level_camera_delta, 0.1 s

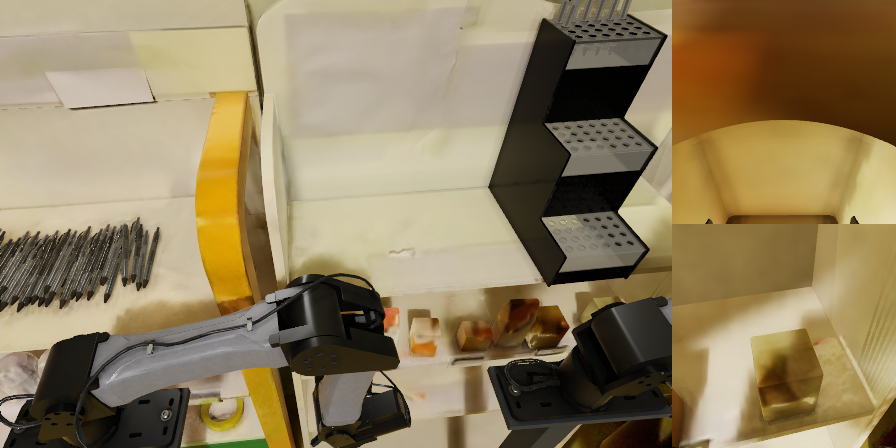R 568 684 400, 12 42 90, 99 0 -13, 92. L 2 757 422, -7 25 96, 100 0 7, 63. Camera 540, -1 69 72, 100 1 0

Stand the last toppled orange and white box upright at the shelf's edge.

R500500500500500500501 L492515517502500501498
